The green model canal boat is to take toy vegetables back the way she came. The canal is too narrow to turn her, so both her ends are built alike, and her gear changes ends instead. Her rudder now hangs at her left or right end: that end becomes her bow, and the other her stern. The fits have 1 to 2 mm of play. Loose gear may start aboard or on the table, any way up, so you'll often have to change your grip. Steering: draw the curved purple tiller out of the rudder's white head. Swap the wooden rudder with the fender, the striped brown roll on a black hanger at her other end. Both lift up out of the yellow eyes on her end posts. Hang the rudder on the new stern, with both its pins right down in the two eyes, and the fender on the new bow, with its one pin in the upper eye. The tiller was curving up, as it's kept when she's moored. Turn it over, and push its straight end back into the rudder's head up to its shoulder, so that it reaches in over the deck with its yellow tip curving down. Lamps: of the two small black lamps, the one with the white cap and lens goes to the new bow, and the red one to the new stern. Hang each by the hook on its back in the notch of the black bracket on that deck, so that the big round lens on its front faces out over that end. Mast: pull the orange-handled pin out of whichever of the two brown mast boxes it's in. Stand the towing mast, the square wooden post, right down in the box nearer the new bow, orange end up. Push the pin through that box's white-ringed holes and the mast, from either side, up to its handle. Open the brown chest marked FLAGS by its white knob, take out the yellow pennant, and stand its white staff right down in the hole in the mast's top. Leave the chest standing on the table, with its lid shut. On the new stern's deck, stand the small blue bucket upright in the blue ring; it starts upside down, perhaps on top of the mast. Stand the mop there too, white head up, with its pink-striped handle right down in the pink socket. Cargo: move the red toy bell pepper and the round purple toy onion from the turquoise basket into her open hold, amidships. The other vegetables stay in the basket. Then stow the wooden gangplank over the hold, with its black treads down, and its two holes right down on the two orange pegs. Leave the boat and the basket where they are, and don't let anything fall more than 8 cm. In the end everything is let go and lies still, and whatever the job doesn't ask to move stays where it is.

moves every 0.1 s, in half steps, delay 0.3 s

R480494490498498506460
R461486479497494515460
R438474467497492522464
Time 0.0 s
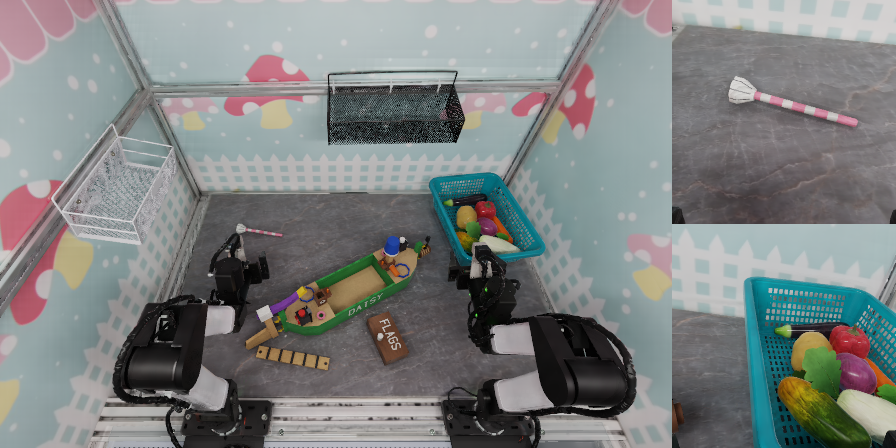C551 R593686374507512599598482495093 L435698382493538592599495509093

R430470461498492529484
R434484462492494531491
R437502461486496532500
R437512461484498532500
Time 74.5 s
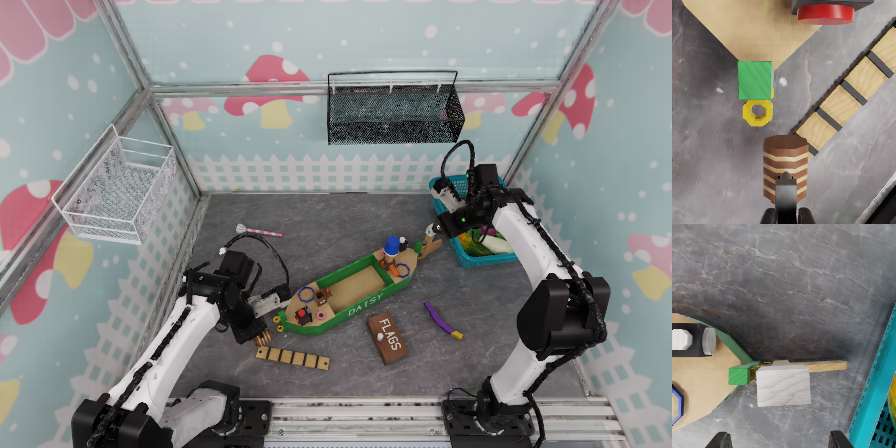C551 R573676389475587543586500550044 L455694323521598507552495415009

L517482540515502495492
L520482539514502497492
L520480539515502495492
L516478537515500495492
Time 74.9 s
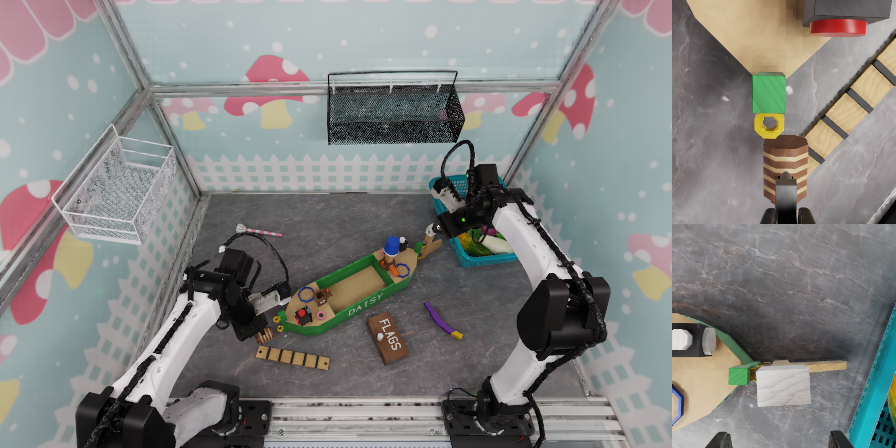C551 R573676389475587543586500550044 L455695325522597508551495414009

L513478535515500495492
L511476534514500497492
L511476531514500497492
L510478533514500497492
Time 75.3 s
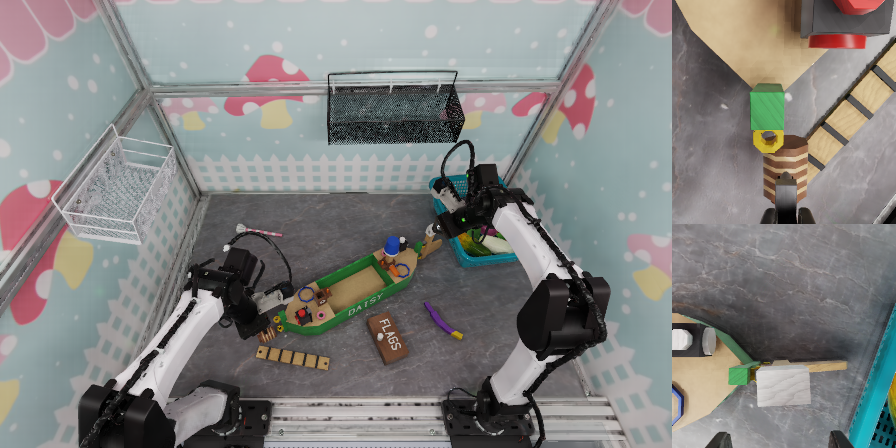C551 R573676389475587543586500550044 L457696326523597507550495414009

L509478530514500497492
L509482527514500497492
L505488518508500498492
L502494508
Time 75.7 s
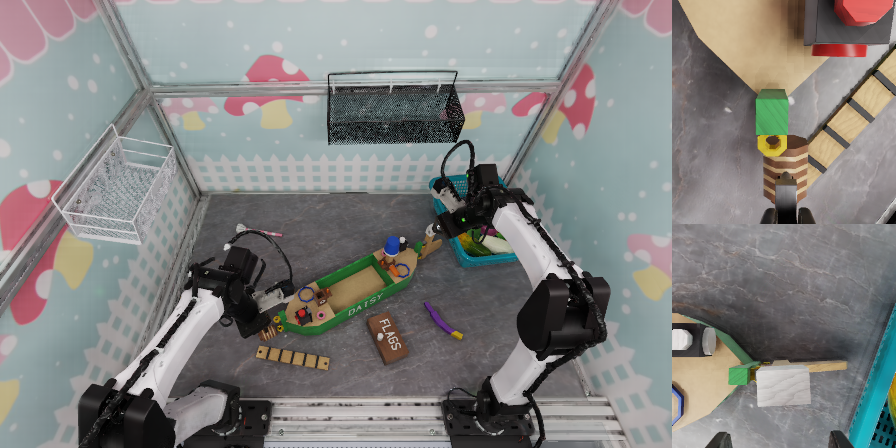C551 R573676389475587543586500550044 L457695327523597509550496414009

L499496504
hold
hold
hold
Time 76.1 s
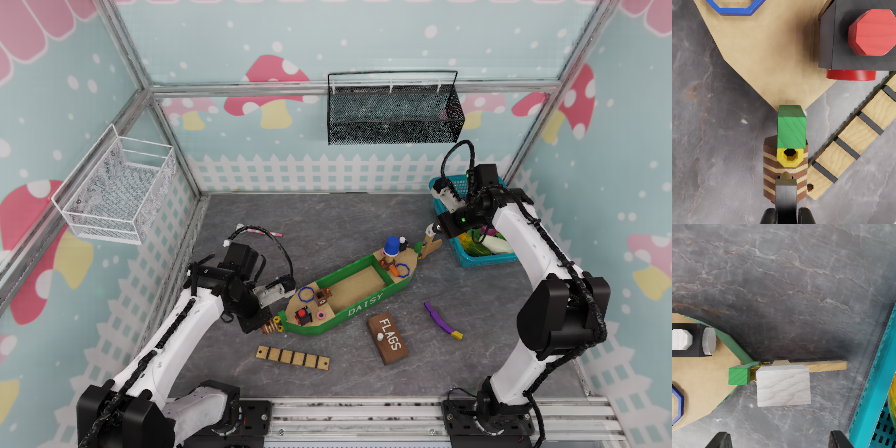C551 R573676389475587543586500550044 L458693329524596513550499414009

L504502501
L511502502
L515502503
L512502503
L505502503
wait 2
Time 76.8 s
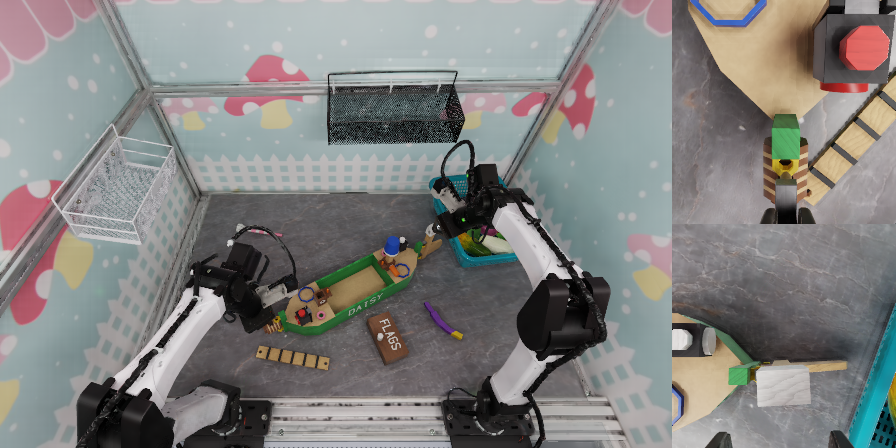C551 R573676389475587543586500550044 L460693330525596513549499413009

hold
hold
L497506501
L497510501
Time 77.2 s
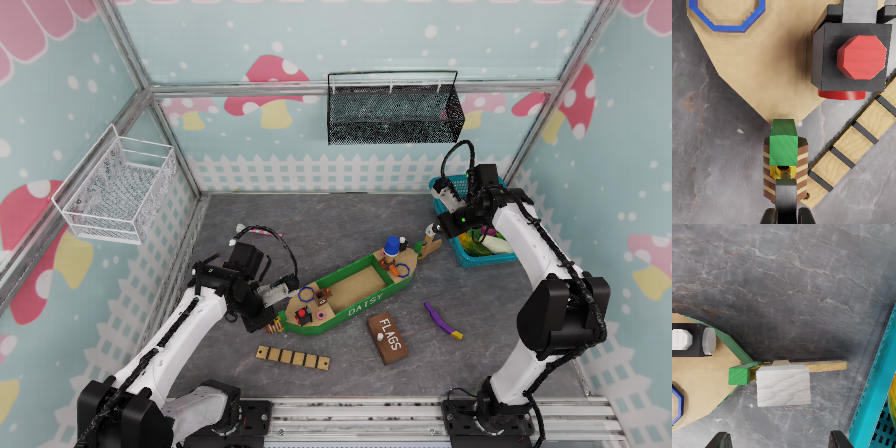C551 R573676389475587543586500550044 L461693330525596513550499414009

L497516501
L498522499
L498526499
L498528499
L499528497499502502492
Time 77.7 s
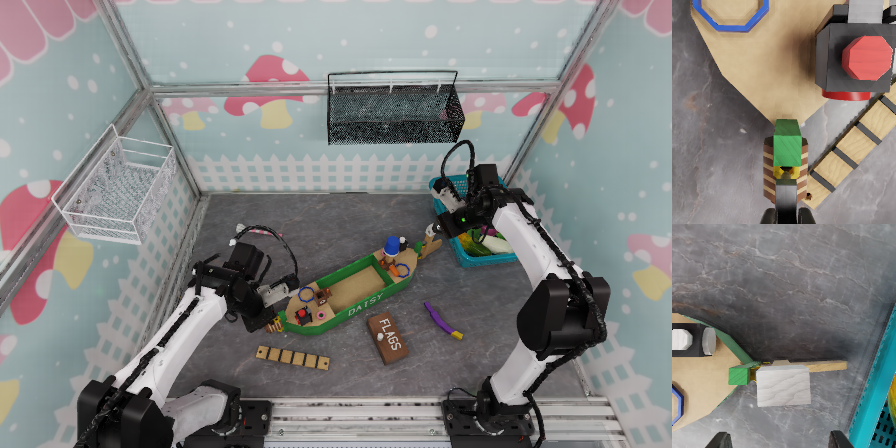C551 R573676389475587543586500550044 L460693330524596514550500414009

L499528497
L498522499
L498516499
L498512499
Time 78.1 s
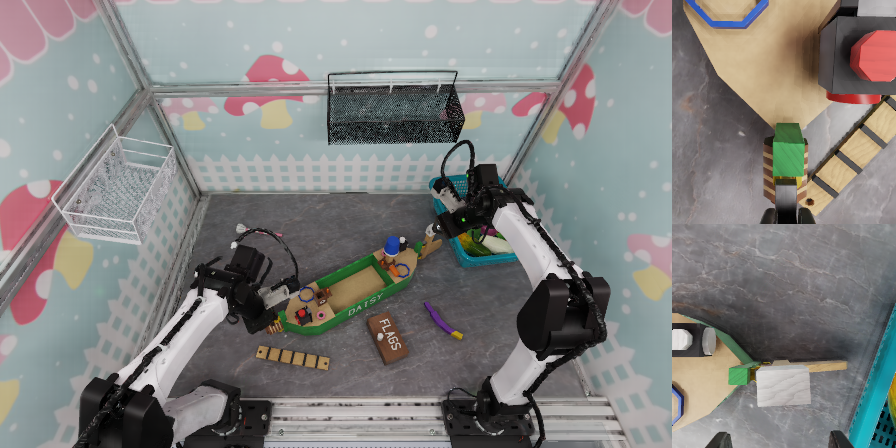C551 R573676389475587543586500550044 L460696330524596513550500413009

L498512499
L498512499
L498508499
L498506499
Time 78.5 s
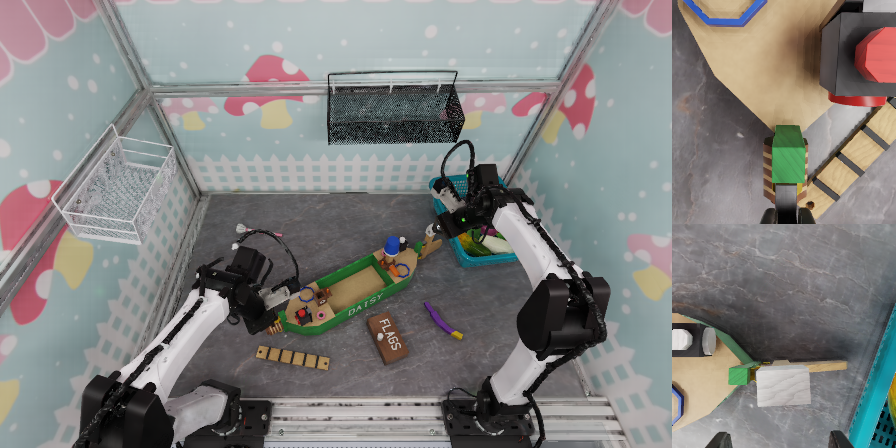C551 R573676389475587543586500550044 L460697330524596513550499413009

L498506499
L498506499
L498506499
L498506499
L498504499
L498506499
L498504499
L498506499
L498504499
L498502499500500500516
L498500499500500500516
L498500499500500500513
L498496496
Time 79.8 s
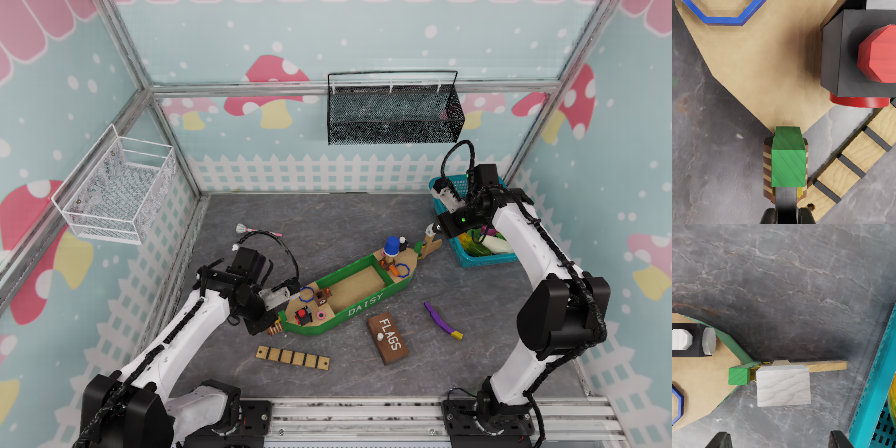C551 R573676389475587543586500550044 L460698330524596513550500413011

L499498494
L497498493
L493478488
L488460485
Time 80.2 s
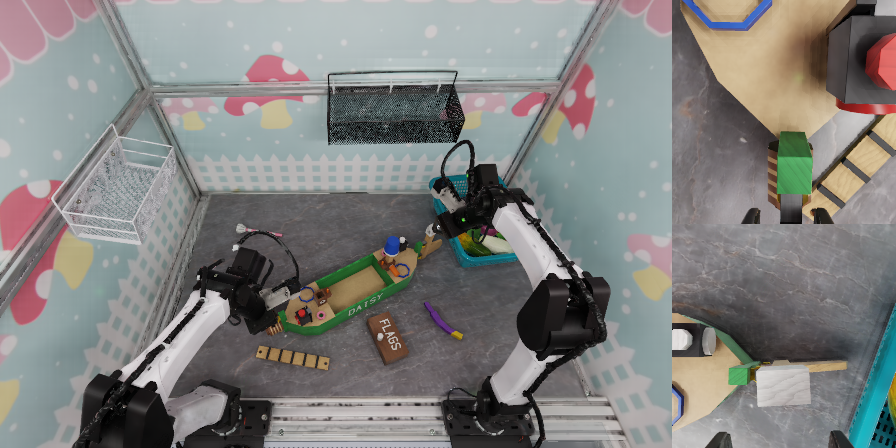C551 R573676389475587543586500550044 L461698331524596515550501413024

L485440486
L487424487
L514434500501504491500
L543448511504506483500
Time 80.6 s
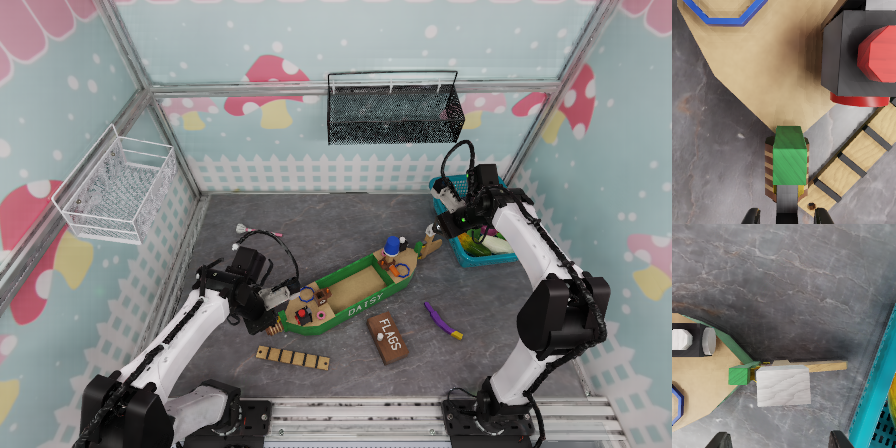C551 R573676389475587543586500550044 L460696331524596514550500413024

L554466516501506479500
L568472528504506476500
L577468543507502471500
L587462554512502467500
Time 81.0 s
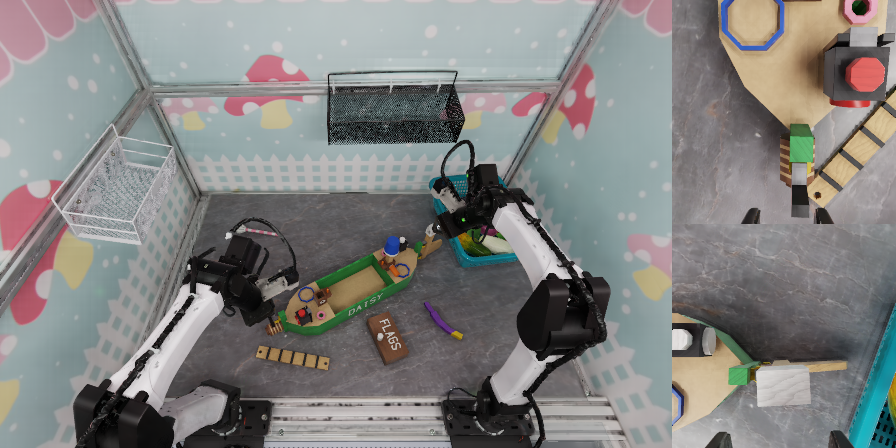C551 R573676389475587543586500550044 L462688333526595517549502413024

L570464546510500473500
L573464545511502472500
L578462549512502470500
L589458553515504467500
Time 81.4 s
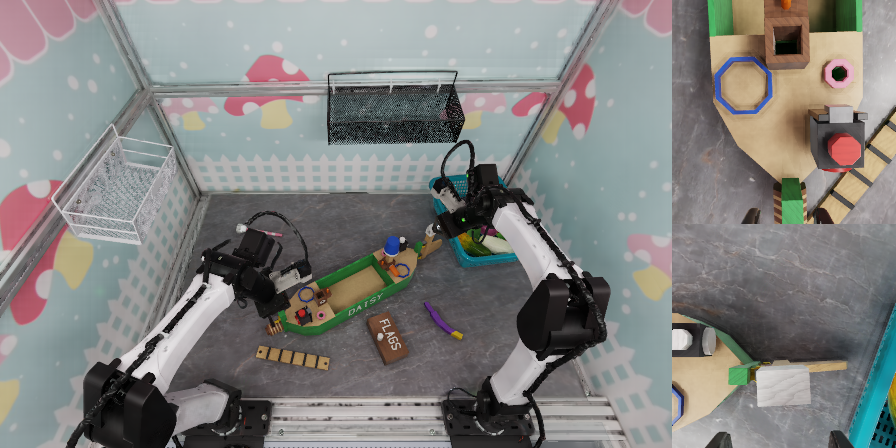C551 R573676389475587543586500550044 L473686338537591517545499411024

L573460545511502472500
L575456546512502470500
L580454550514502468500
L593452556513504465500
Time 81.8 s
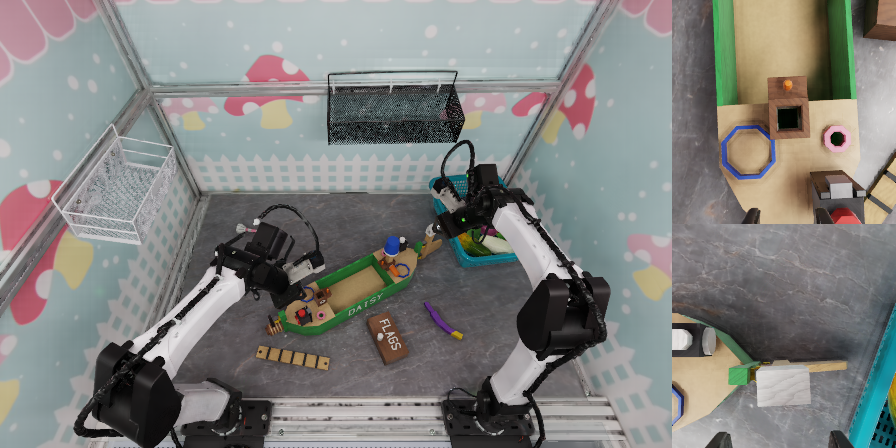C551 R573676389475587543586500550044 L481685343544587520544498410024

L576456545511504472500
L577452547512504470500
L581450548515506467500
L590448552516506465500
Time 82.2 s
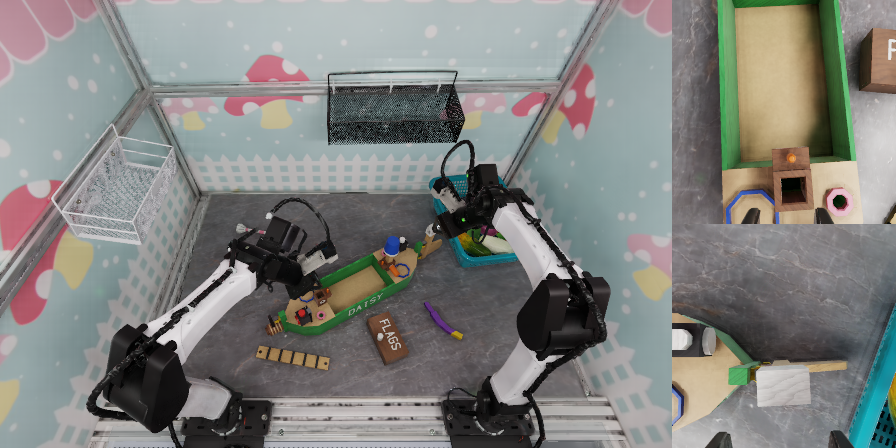C551 R573676389475587543586500550044 L491683349553582522542497409024

L597448553515508462500
L601442554515508462500
L588442548516508465500
L588440548516508465500
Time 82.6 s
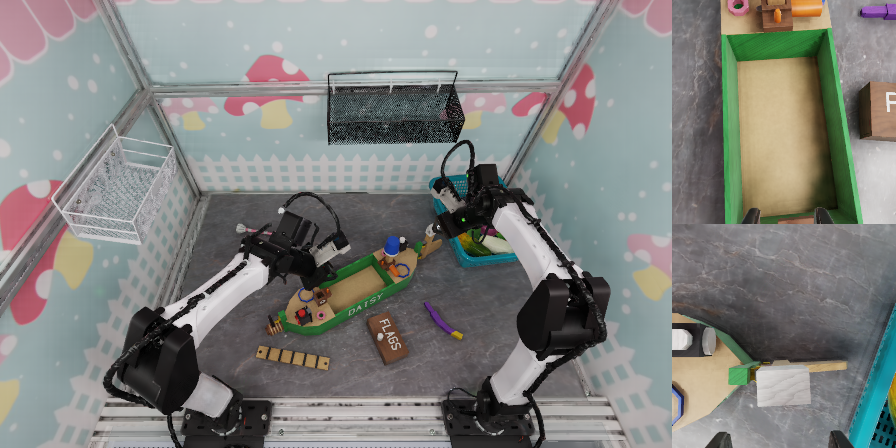C551 R573676389475587543586500550044 L501681355561575524540496408024

L583440545516506465500
L570444539515506469500
L564446534514506471500
L559446531513506473500
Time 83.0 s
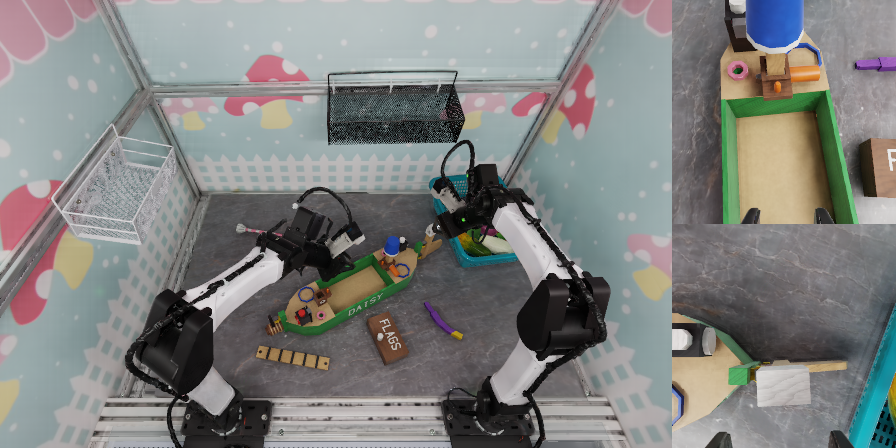C551 R573676389475587543586500550044 L512679361570567525537496407024

L557446533512506474500
L554450528513506477500
L547452523510506480500
L541456517509506482500
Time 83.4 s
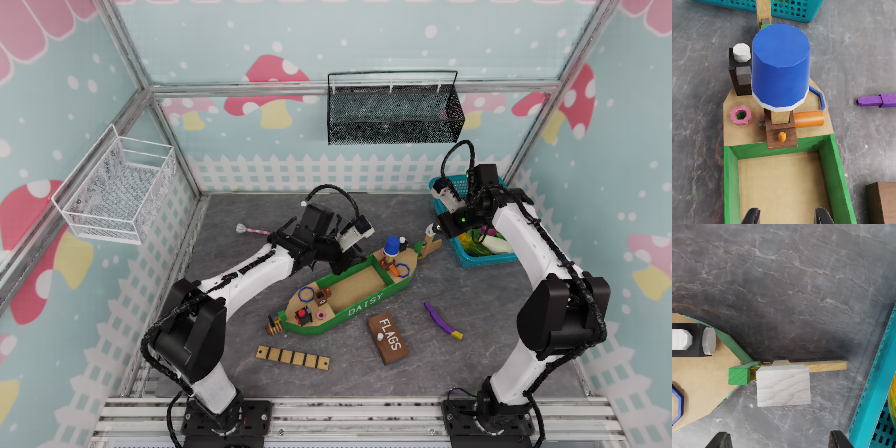C551 R573676389475587543586500550044 L520678366576560526536496407024

L538456515509506482500
L530460512508504484500
L530464512509504487500
L530466512508504488500
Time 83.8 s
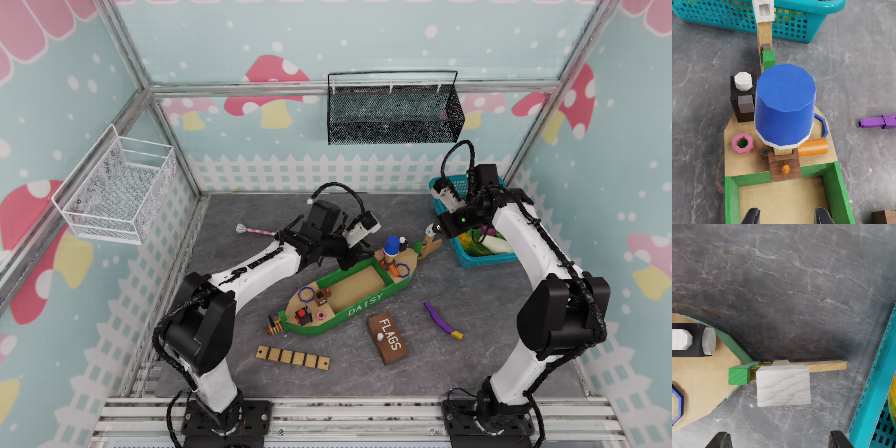C551 R573676389475587543586500550044 L524677369578556527535496406024

L532468514508504488500
L528468511508502488500
L521466511508502488500
L518464509508502488500
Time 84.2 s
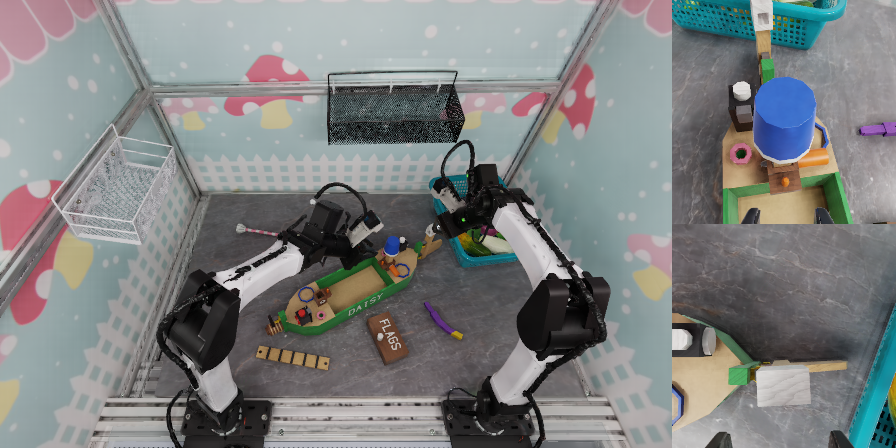C551 R573676389475587543586500550044 L527677369579555526534496406024

L515464510507502490500
L515466510507502490500
L515466510507502490500
L513470506505502492500
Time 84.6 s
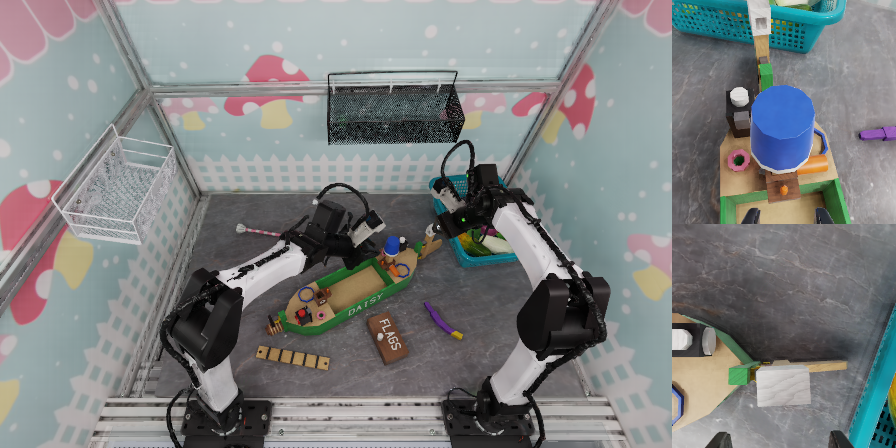C551 R573676389475587543586500550044 L528677370580554526534496406024

L509480504504502493500
L506490499
L504496498
hold
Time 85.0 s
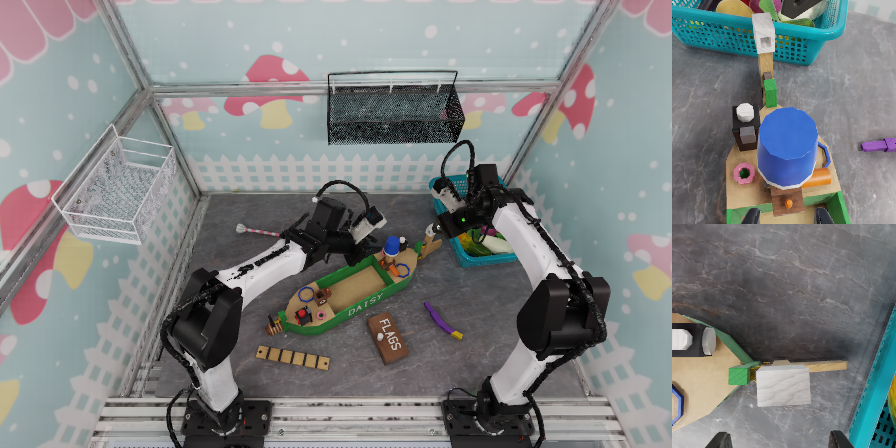C551 R573676389475587543586500550044 L529674371581551528534497406024

hold
hold
hold
L508508505501500503540
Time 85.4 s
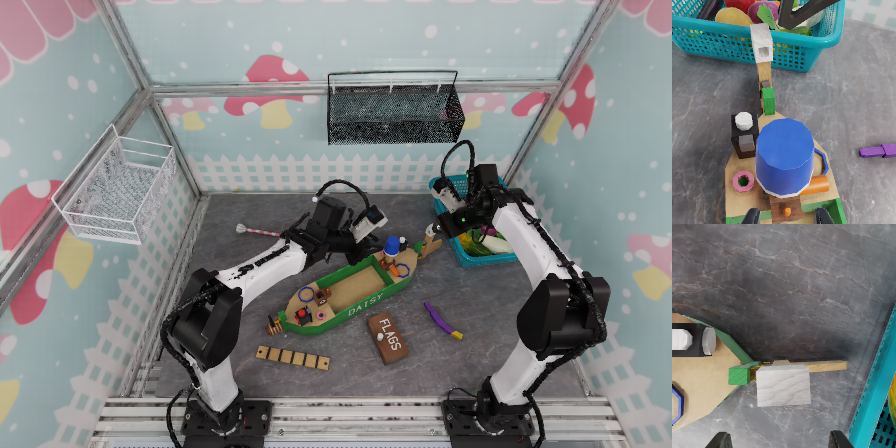C551 R573676389475587543586500550044 L530673371582550527533497406024

L520516510501500503540
L529522514501500503522
L531526515
L527524517
L523516520504494501500
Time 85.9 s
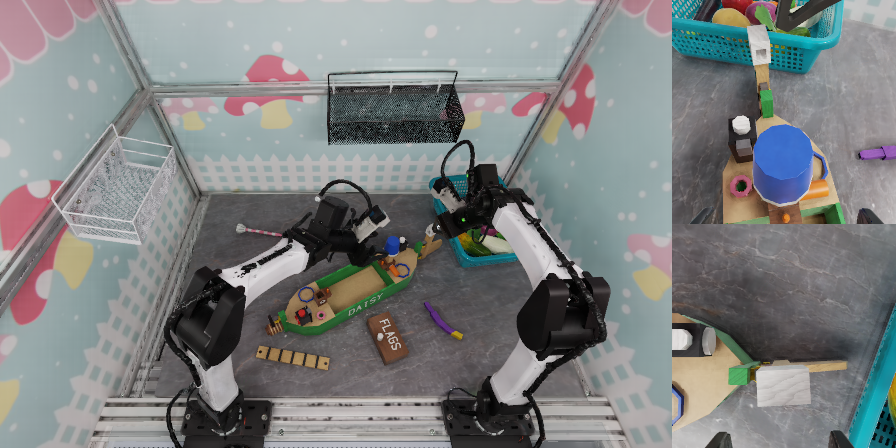C551 R573676389475587543586500550044 L533674371583550526531497405064

L519510519504494501500
L511504517504494501500
L508502517504494501500
L508504517503494502500
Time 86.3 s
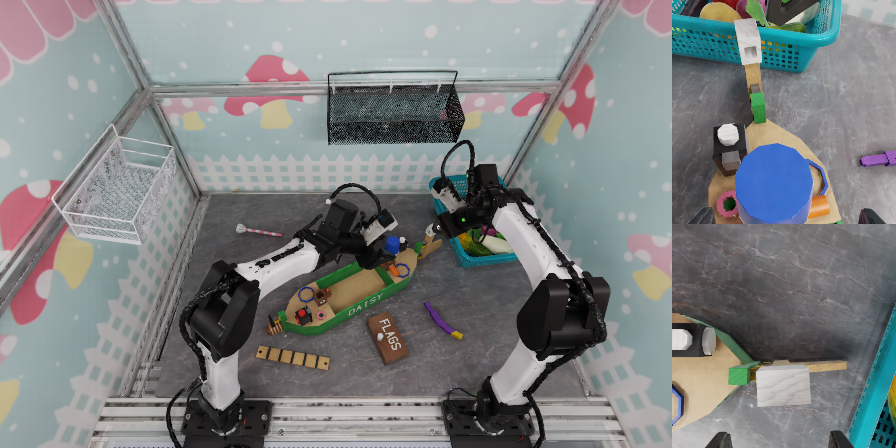C551 R573676389475587543586500550044 L537678372583550525531496405065

L511508517503494502500
L513512516502494501500
L510512514502494501500
L506508513502494501500
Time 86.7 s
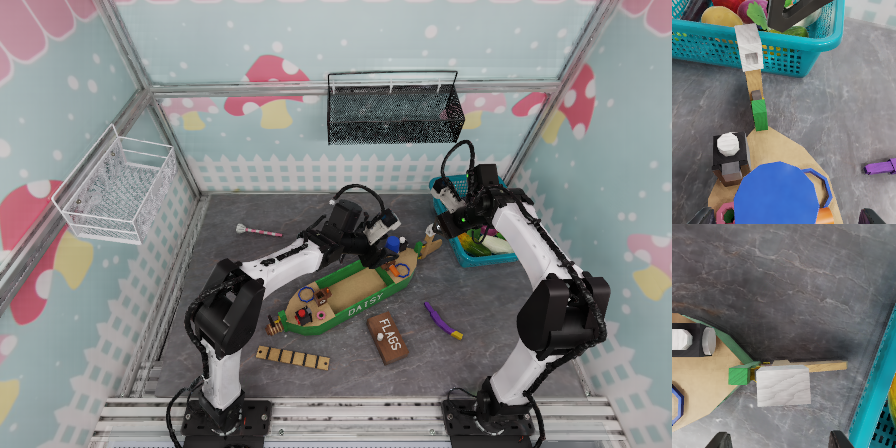C551 R573676389475587543586500550044 L539678373583550525531497405065

L501502513503494502500
L498498513503494502500
L498498511503496502500
L498502511
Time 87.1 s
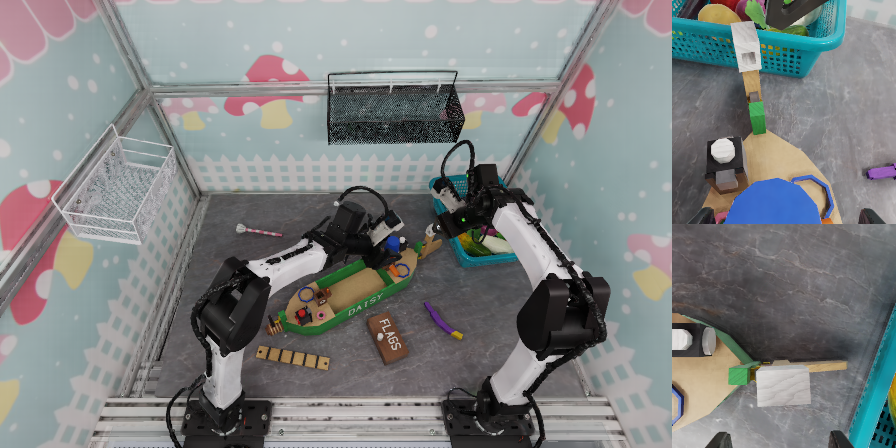C551 R573676389475587543586500550044 L541680374583550525531497405065

L496504509
L497504508
L497504505
L498502503
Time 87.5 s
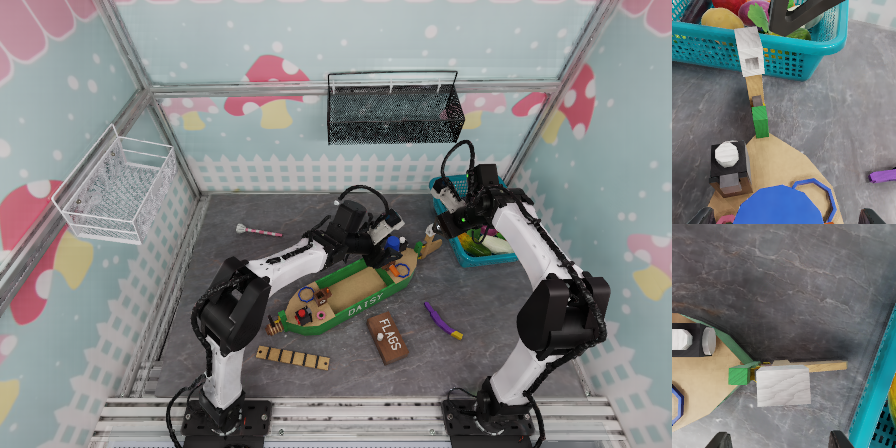C551 R573676389475587543586500550044 L541680374583550526532497405065

hold
hold
L498502499500500500460
L498502499500500500460
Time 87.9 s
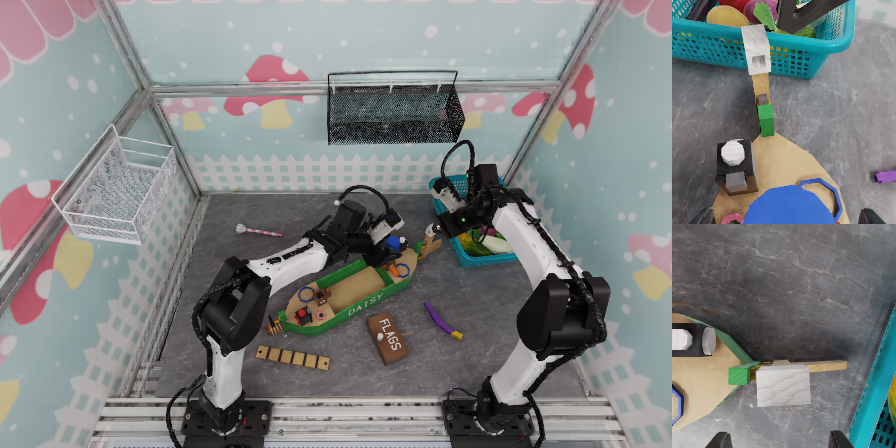C551 R573676389475587543586500550044 L541680375582550528533498406065

L498502499500500500460
L498502499500500500462
L498502499500500500462
L498502499500500500462
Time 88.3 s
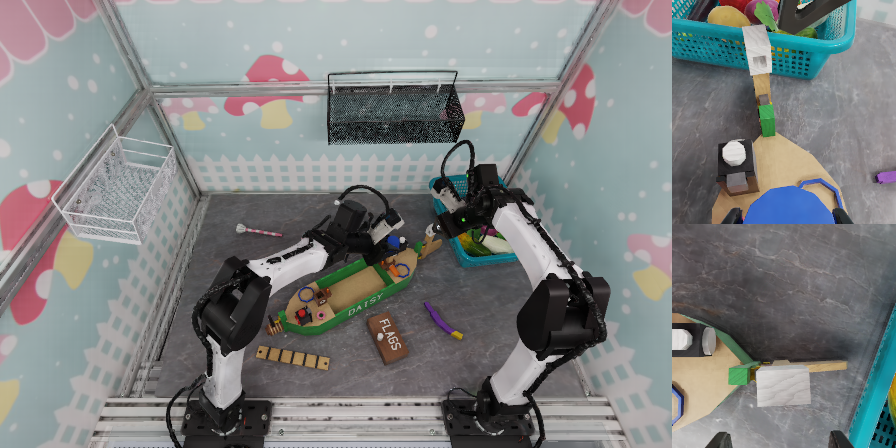C551 R573676389475587543586500550044 L541680375582550528533498406039

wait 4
R487494484507500504500 L498486499
R474486466513500506500 L498470499
R461490446523500513495 L498456499
R446478441535500516500 L498440499
R454470465533500515500 L498444499
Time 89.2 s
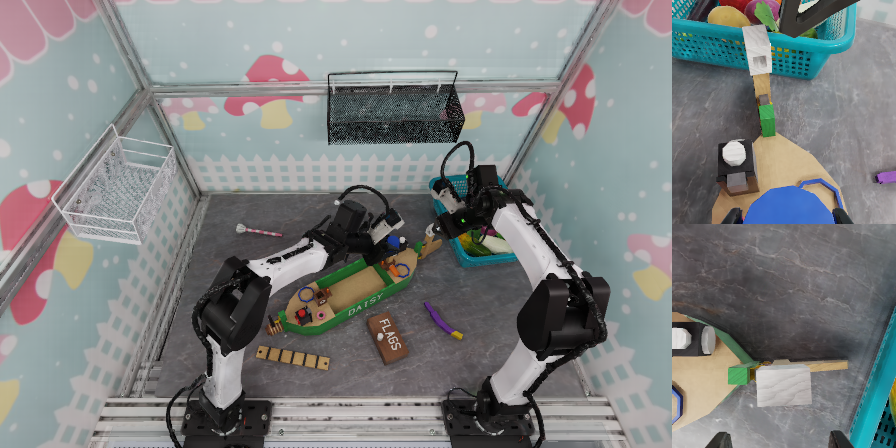C551 R573679387475587542587501550044 L541680375582550528533498406039

R452478478535502516500 L495444497
R452494483537504517500 L494444494
R450508470532502516500 L494440494
R453502469537504517500 L493426496
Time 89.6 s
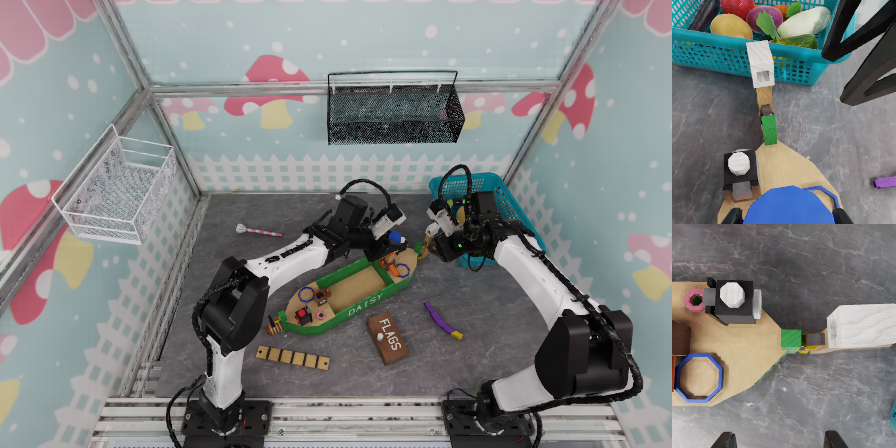C551 R567679376471582549586500551040 L542676376582550528533498406039

R456494476542506520500 L491416496
R466490483537506517500 L489420495
R468486486535506516500 L465428510503500499490
R471480493537506517500 L440442523
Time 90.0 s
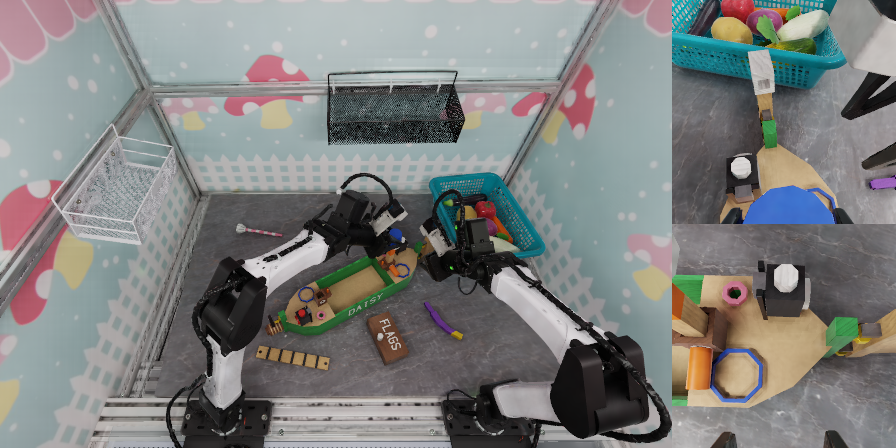C551 R560686367466575556585501552040 L542672376581551527533497406039

R471488486532506516500 L428446530501502503490
R474486488530506517500 L424458532
R474480495530508517500 L431474525502508501490
R477480495530508517500 L431494522500510500490
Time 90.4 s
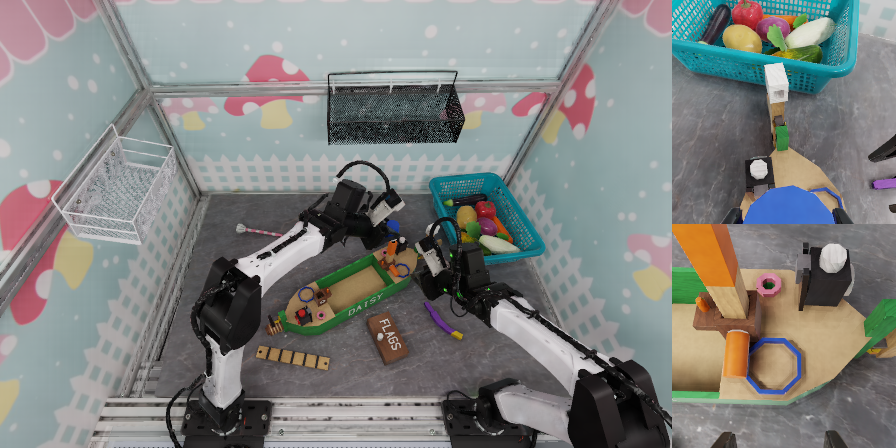C551 R555692359461567564585500552040 L536666382580552530536498407039

R483476501525506514500 L453494510500510500490
R486472507523506513500 L457512510501510498490
R485472512521506511500 L461532508498510499490
R484480506520506510500 L456552512497510498490
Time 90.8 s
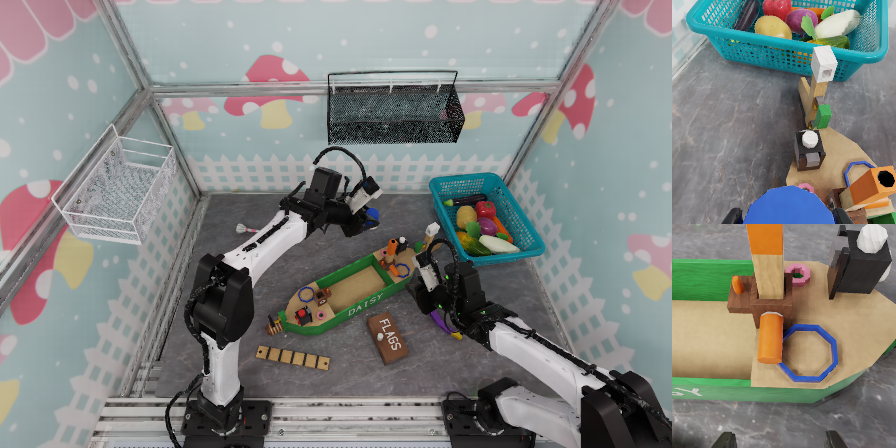C551 R552695355458561568585500553040 L524666389579552531537499407039

R487480506518506509500 L465546510498508499490
R489478514516506508500 L468554513499506497490
R490476522516506508500 L472560506501508496490
R489480524514504507500 L471570505501508496490
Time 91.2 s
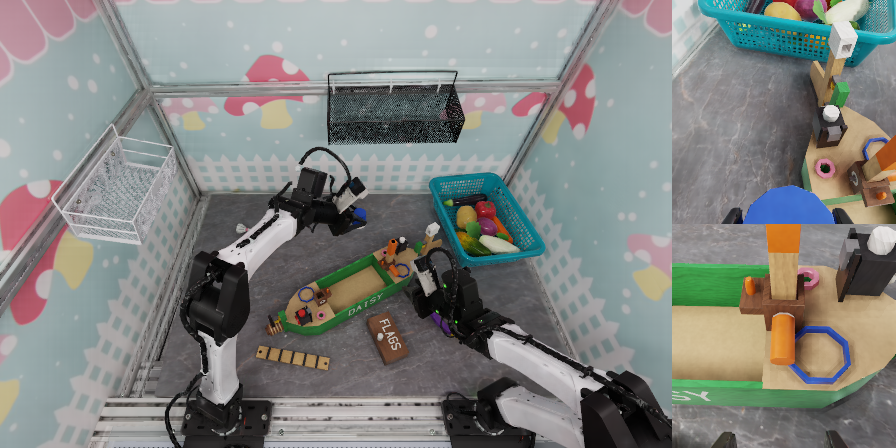C551 R550696355457557570585500552040 L518670391579553530536499407039

R490484520510504507500 L481556504501508496490
R493482514510504507500 L475556505503508495490
R494480513510504507500 L476556501504508493490
R495478511510504507500 L470568495504508493490
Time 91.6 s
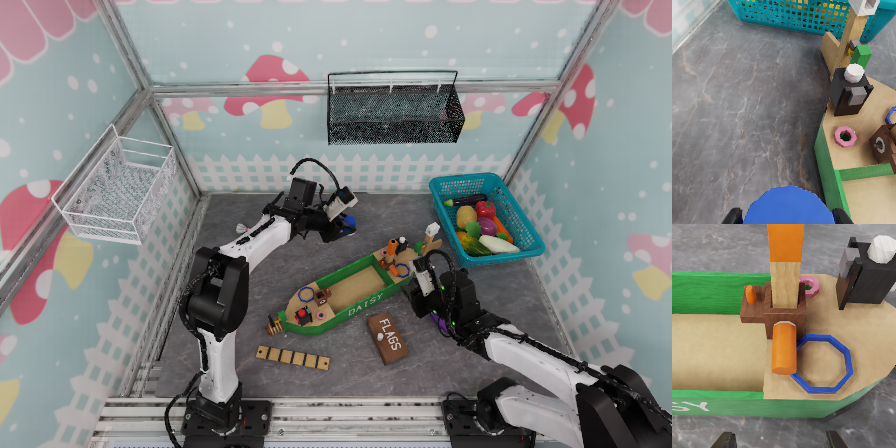C551 R549696356457555572586499551040 L511683393579554529537497407039

R493480510508504505500 L479550496502506494490
R495482508508504505500 L478548493503506495490
R496484507508502505500 L478548490504508493490
R498488506505502503500 L477550485504508493490
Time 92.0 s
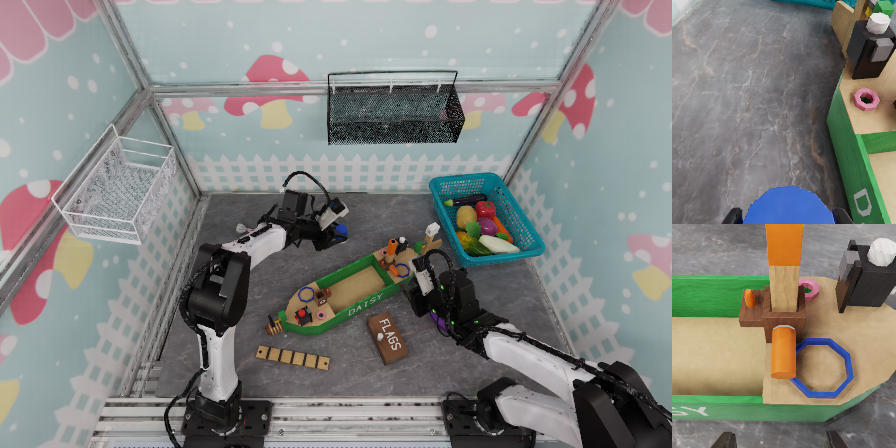C551 R549696357457554572586500551040 L506692393579554530537498407039

R501494503 L469562482502506494490
L470558480503506492490
L480542482503508492490
L487536484503508492490
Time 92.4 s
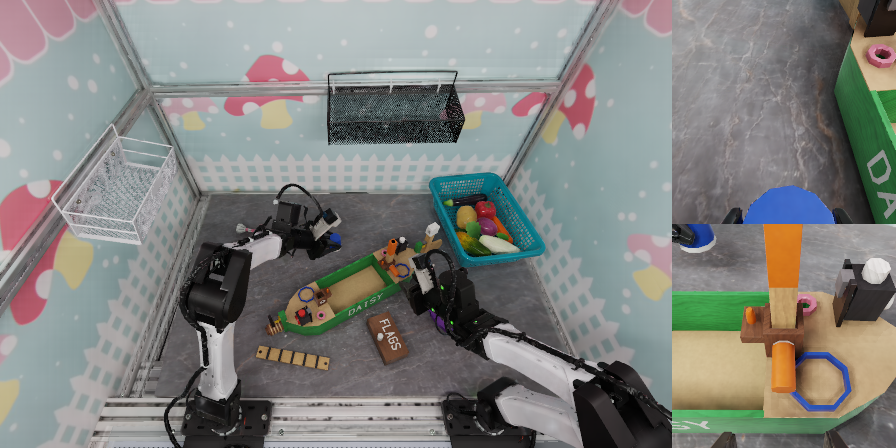C551 R548694358457551575587500550040 L500702392579553530537498407039

L492528487504508493490
L494530484502508494490
L496522488501506496490
L499520490499506494490
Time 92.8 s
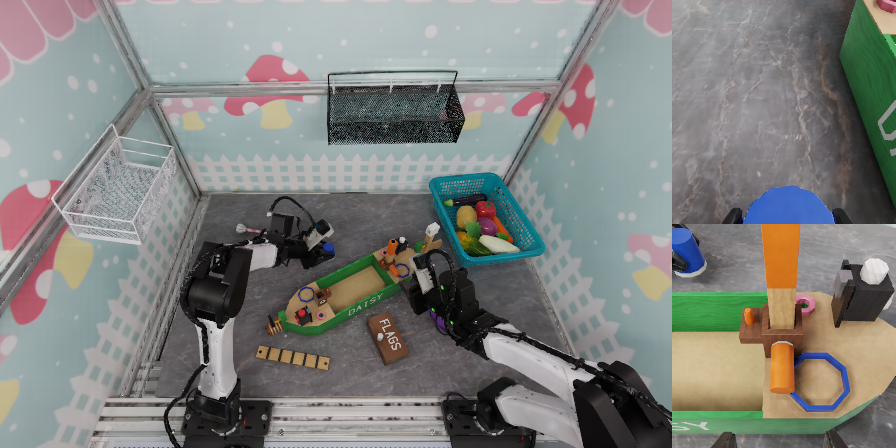C551 R548694358457551575587500550040 L497709390580552531537498407039

L501518491499506494490
L502522489499506494490
L500526488496506495490
L502520489496506495490
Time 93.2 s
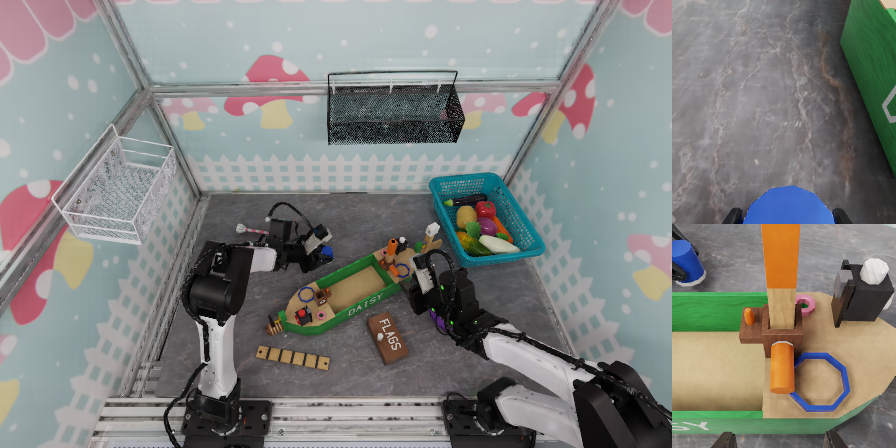C551 R548694358457551575587500550040 L496713390580551531537500407039

L501518491498506496490
L502518489498506496490
L502516489498506496490
L500514488496506495490
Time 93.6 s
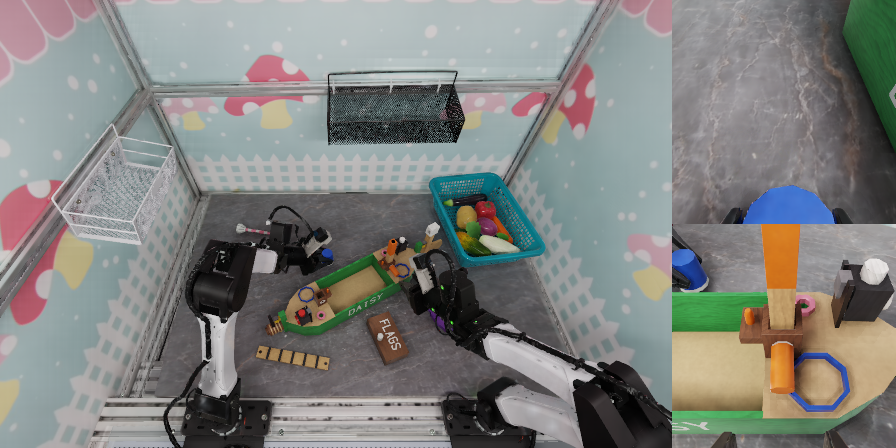C551 R548694358457551575587500550040 L496716389580551531536500407039

L500510488496506495490
L500506488495504497490
L502506487495504497490
L502508487495504497490
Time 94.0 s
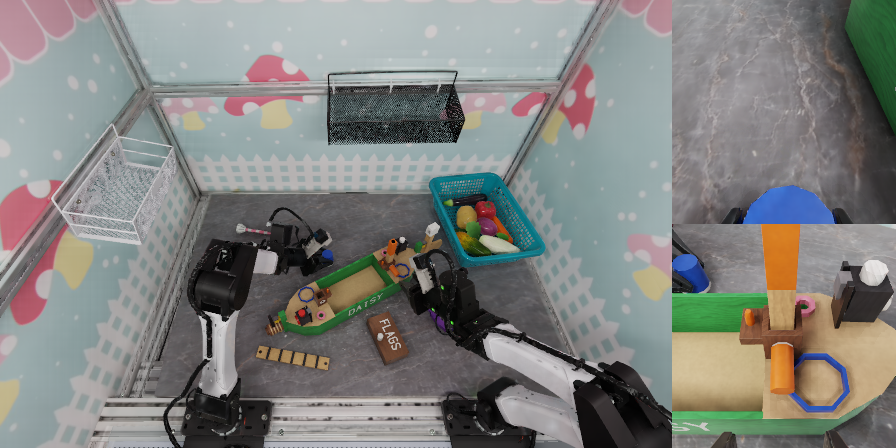C551 R548693358457551575587500550040 L496717390580551531536501407039

L502506489495504497490
L502504494
L501502496
hold
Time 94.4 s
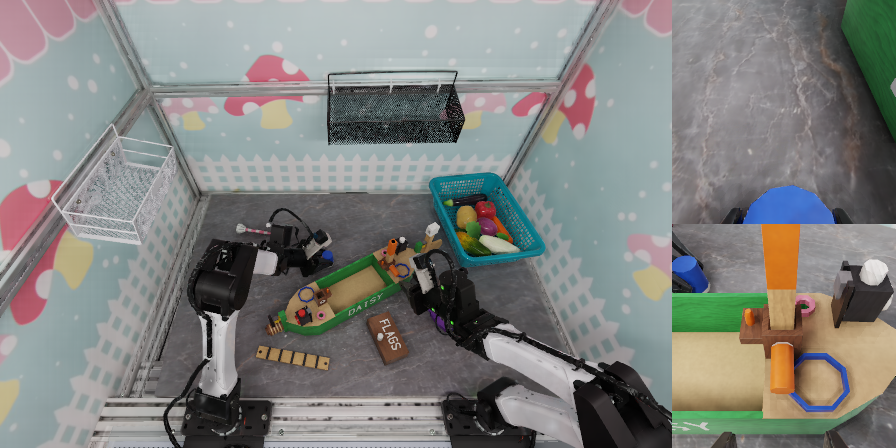C551 R548693358457551575587500550040 L496718389581550530535499406039

hold
hold
R494508513504500501500 L500500500499500502516
R489520521 L500500500500500500516
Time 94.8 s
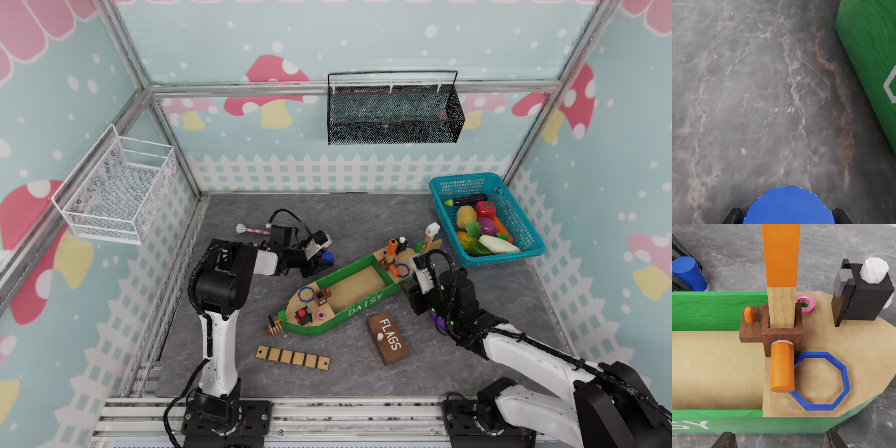C551 R548694358457551575587500550040 L496718388582550529534498406039

R482526531508498503500 L500500500500500500515
R480526535511498505500
R478514538513500506500
R480508537513500506500
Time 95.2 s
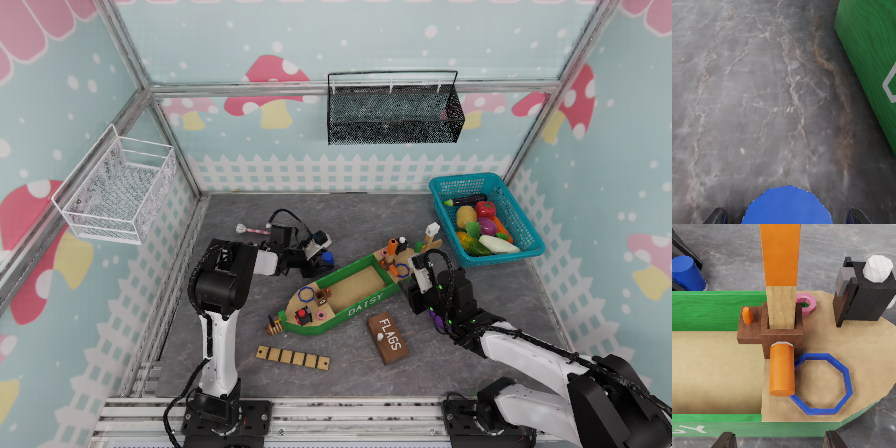C551 R548696359457552574587500550040 L496718388582550529534498406054

R479504539511500505500 L488492497
R477498540511500505500 L474486493
R480490535511500505500 L464480489
R486494522507500504500 L467472485
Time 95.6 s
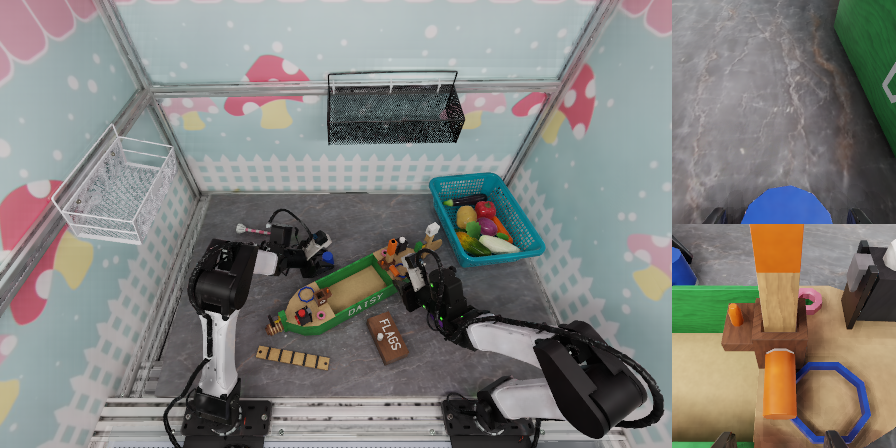C551 R545702363457551575587500550040 L496718388582550529534498406054

R490490512507500504500 L478462486
R492490509505500503500 L486456489507502500500
R492492509 L488460490506502499500
R492492509 L488464490
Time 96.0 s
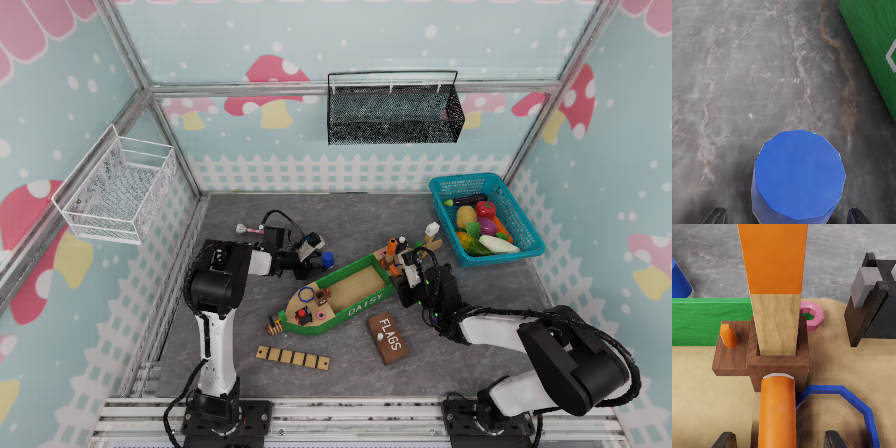C551 R544702367457549576587499550040 L490719387581551529536496407054

R493492507 L489468491
R494494506 L489468491
R496496502 L489468491
L491470492
